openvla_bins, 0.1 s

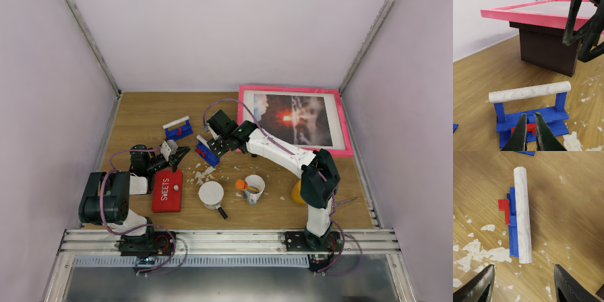R -36 -24 937, -33 8 94, 76 -57 31, 39. L -156 -5 953, 81 -42 40, 57 71 -41, 0. Camera 950, 0 -51 -86

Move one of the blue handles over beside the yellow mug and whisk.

125 127 132 126 128 126 97 128 128 128 128 128 128 0
